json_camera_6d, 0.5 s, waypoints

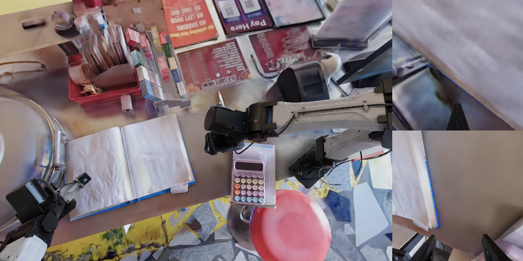R 62 58 701, -36 38 86, 90 -12 43, 59. L -448 205 704, -37 -9 92, 54 79 29, 0. Camera 910, -1 -30 -95
{"right": {"position": [0.062, 0.058, 0.701], "rotation": [-0.265, -0.919, 0.293, 0.896, -0.122, 0.427], "gripper": 0.059}, "left": {"position": [-0.448, 0.205, 0.704], "rotation": [0.753, -0.611, 0.244, 0.544, 0.787, 0.293], "gripper": 0.000}}

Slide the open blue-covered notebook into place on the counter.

{"right": {"position": [0.062, 0.058, 0.701], "rotation": [-0.265, -0.919, 0.293, 0.897, -0.123, 0.426], "gripper": 0.060}, "left": {"position": [-0.454, 0.198, 0.696], "rotation": [0.745, -0.621, 0.244, 0.539, 0.776, 0.328], "gripper": 0.000}}
